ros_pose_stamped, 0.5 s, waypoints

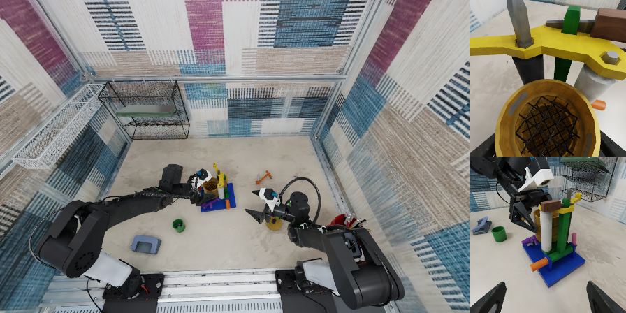R 256 -129 128, 42 89 -14, 90 -43 -2, 82. L 332 45 102, 31 -79 -52, -93 -37 1, 77. Camera -45 -60 794, 62 -1 -78, -3 -100 -1
right_pose: {position: {x: 0.2564, y: -0.1291, z: 0.1280}, orientation: {x: -0.644, y: -0.397, z: -0.549, w: 0.356}}
right_gripper: {position: 0.0815}
left_pose: {position: {x: 0.3323, y: 0.0449, z: 0.1021}, orientation: {x: 0.724, y: -0.486, z: 0.402, w: 0.278}}
left_gripper: {position: 0.0767}

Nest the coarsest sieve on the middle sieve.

right_pose: {position: {x: 0.2562, y: -0.1288, z: 0.1280}, orientation: {x: -0.643, y: -0.398, z: -0.549, w: 0.356}}
right_gripper: {position: 0.0823}
left_pose: {position: {x: 0.2917, y: 0.2502, z: 0.1006}, orientation: {x: 0.840, y: -0.425, z: 0.292, w: 0.167}}
left_gripper: {position: 0.0910}
